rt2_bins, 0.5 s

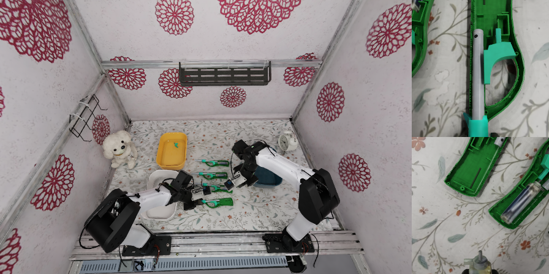R 231 -112 98, -13 17 -98, 84 54 -1, 14. L 181 75 18, 5 -61 -79, -100 -9 1, 17. Camera -121 56 880, 64 -1 -77, -2 -100 0

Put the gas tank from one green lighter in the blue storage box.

0 156 92 141 118 124 72 255 128 128 128 136 129 128 179
